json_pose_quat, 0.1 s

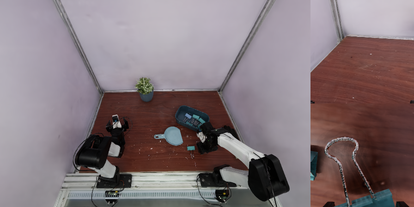R 168 -260 33, 4 -1 -100, 22 -98 2, 55. L 354 333 119, 94 32 -12, 31 -95 -9, 87. Camera -122 53 874, 64 1 -77, -1 -100 -1
{"right": {"position": [0.168, -0.260, 0.033], "rotation": [0.007, 0.994, 0.112, 0.017], "gripper": 0.055}, "left": {"position": [0.354, 0.333, 0.119], "rotation": [0.140, -0.742, -0.089, -0.649], "gripper": 0.087}}

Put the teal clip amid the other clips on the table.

{"right": {"position": [0.169, -0.257, 0.023], "rotation": [0.000, 0.992, 0.122, 0.015], "gripper": 0.050}}
